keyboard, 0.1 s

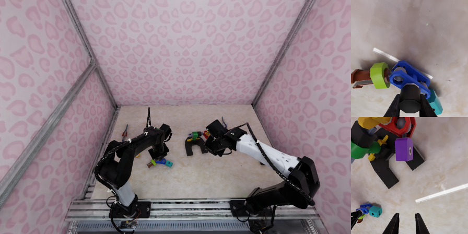R 174 731 396, -22 93 28, 81 34 -48, 20. L -103 817 389, -2 100 -2, 86 2 51, 25. Camera 872, -1 75 66, 100 1 0

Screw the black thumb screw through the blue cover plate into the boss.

R> x1 L> e11 x25
